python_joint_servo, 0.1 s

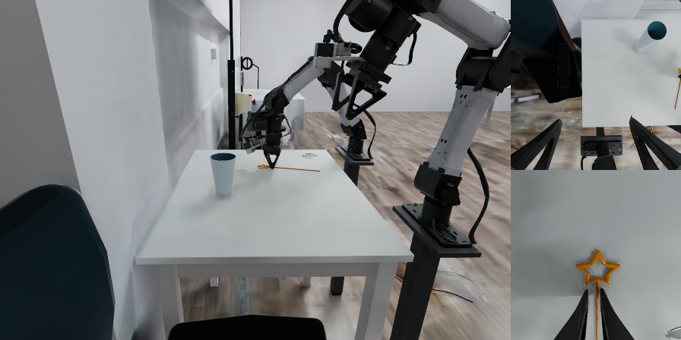R joints 22 123 89 -56 1 36, 373 -149 13, 1 -1 -100, -23 -97 1, 14. L joints 12 77 98 -85 7 11, 272 338 310, 46 -3 -89, -2 -100 2, 92. Camera 469 958 408, -3 -94 -35, -100 2 1
right.servo_j([0.381, 2.154, 1.552, -0.970, 0.019, 0.621])
right.gripper.move(0.014)
left.servo_j([0.210, 1.338, 1.704, -1.479, 0.131, 0.198])
left.gripper.move(0.092)

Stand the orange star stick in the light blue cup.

right.servo_j([0.382, 2.152, 1.524, -0.964, 0.009, 0.622])
right.gripper.move(0.000)
